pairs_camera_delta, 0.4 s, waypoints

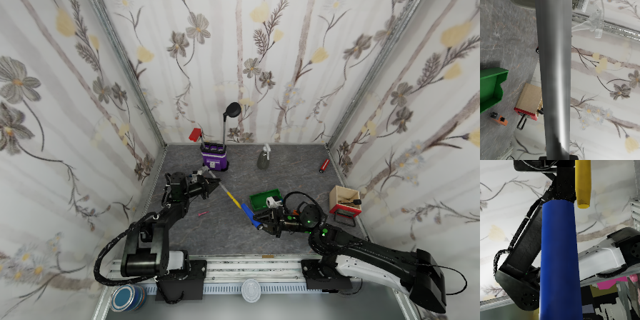R 58 214 628, -100 -7 6, -2 81 59, 24. L -102 101 822, 86 -27 44, 4 -82 -56, 11. Camera 897, 1 -63 -78

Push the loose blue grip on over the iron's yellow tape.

R: position x=-1 y=+14 z=+5 rotation rx=-1.2 ry=+0.2 rz=-3.5 grip=-24 | L: grip=-11
